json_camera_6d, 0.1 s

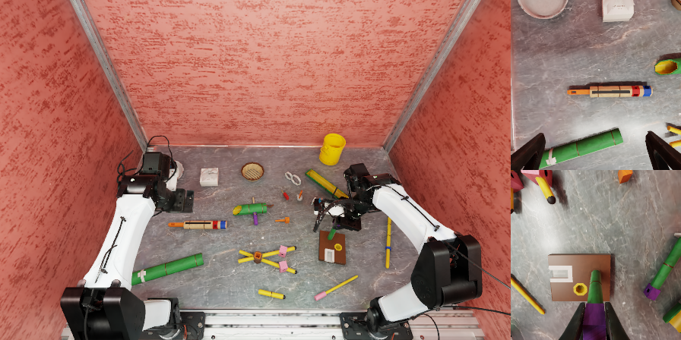R 270 181 840, -25 58 77, 19 -75 63, 16. L -250 108 785, -1 28 96, 100 1 1, 94. Camera 883, 1 -63 -77
{"right": {"position": [0.270, 0.181, 0.840], "rotation": [-0.949, -0.306, -0.078, 0.190, -0.751, 0.632], "gripper": 0.016}, "left": {"position": [-0.250, 0.108, 0.785], "rotation": [0.006, -0.959, 0.284, 1.000, 0.008, 0.006], "gripper": 0.094}}

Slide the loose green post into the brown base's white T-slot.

{"right": {"position": [0.256, 0.147, 0.818], "rotation": [-0.950, -0.294, -0.102, 0.169, -0.763, 0.624], "gripper": 0.000}, "left": {"position": [-0.250, 0.108, 0.785], "rotation": [0.006, -0.958, 0.286, 1.000, 0.008, 0.006], "gripper": 0.094}}
